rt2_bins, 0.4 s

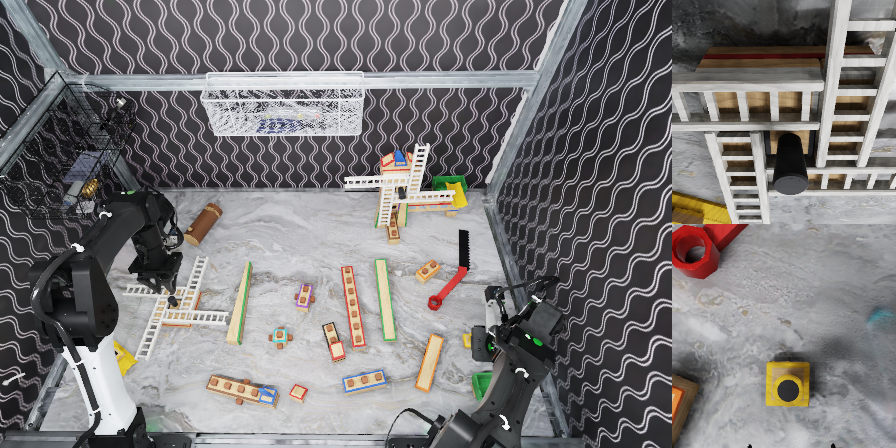R 217 -422 97, 50 0 -87, -2 -100 -1, 34. L 338 317 103, -26 0 -97, -4 -100 1, 33. Camera -101 -108 914, 62 1 -79, 1 -100 -1

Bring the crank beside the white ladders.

0 129 128 126 128 128 128 164 128 128 128 128 128 128 166
